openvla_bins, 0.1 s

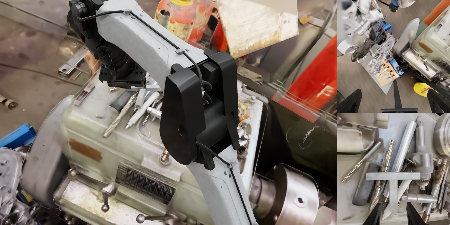R -83 -69 600, 21 35 92, 97 3 -23, 38. L -368 22 220, -27 13 95, 95 -15 29, 94. Camera 558, 18 -57 -80

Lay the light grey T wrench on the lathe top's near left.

128 128 128 128 128 128 105 128 128 128 128 128 128 255
